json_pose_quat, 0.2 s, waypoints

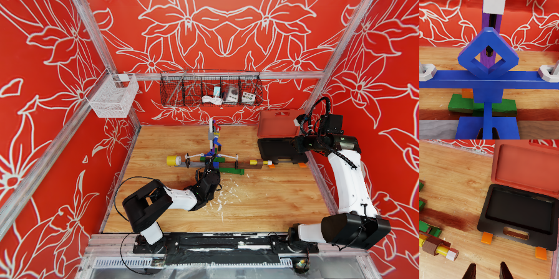R 352 -315 291, 66 19 -73, 28 -96 0, 20. L 332 59 129, 97 -10 -24, -9 -99 8, 6. Camera -138 59 881, 65 1 -76, 0 -100 -1
{"right": {"position": [0.352, -0.315, 0.291], "rotation": [0.053, -0.920, -0.133, -0.365], "gripper": 0.020}, "left": {"position": [0.332, 0.059, 0.129], "rotation": [0.057, 0.787, -0.011, 0.614], "gripper": 0.006}}

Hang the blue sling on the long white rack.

{"left": {"rotation": [0.057, 0.787, -0.008, 0.614], "gripper": 0.000}}
